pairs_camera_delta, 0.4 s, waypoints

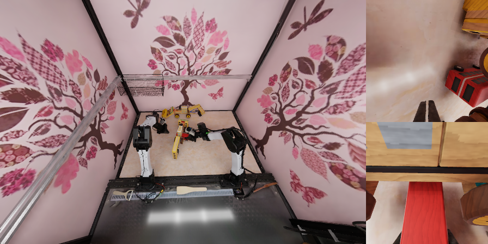R 34 136 962, -85 20 49, 19 -75 63, 36. L -145 98 973, 57 50 66, 82 -40 -41, 0. Camera 871, 0 -64 -77

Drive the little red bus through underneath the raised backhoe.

R: position x=+15 y=+6 z=-2 rotation rx=-0.1 ry=+0.3 rz=+0.3 grip=-36 | L: position x=+0 y=+0 z=+0
